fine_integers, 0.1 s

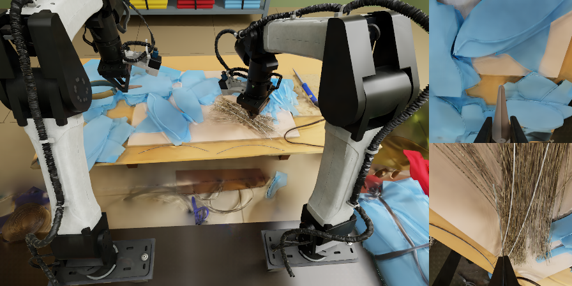R 350 -146 66, -1 -4 -100, 78 -63 2, 1. L 421 216 126, -2 0 -100, -100 -4 2, 18. Camera -82 12 548, 57 -7 -82, -7 -100 3
34950,-14633,6582,28063,13361,-486,53,42139,21582,12610,22612,-21645,-217,1841

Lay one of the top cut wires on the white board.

33414,-10725,9084,26226,17201,-128,0,42132,21583,12610,22610,-21645,-221,0
